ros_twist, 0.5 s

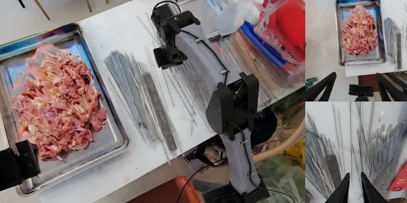R 494 -166 72, 11 -1 -99, -3 -100 1, 27. L 276 278 306, 46 1 -89, 2 -100 0, 92. Camera 154 12 751, 31 -11 -94, -32 -95 1

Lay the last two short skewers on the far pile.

right_twist: {linear: {x: 0.042, y: 0.075, z: -0.041}, angular: {x: 0.01, y: -0.06, z: -0.01}}
right_gripper: {position: 0.028}
left_twist: {linear: {x: 0.000, y: 0.000, z: 0.000}, angular: {x: 0.00, y: 0.00, z: 0.00}}
left_gripper: {position: 0.092}
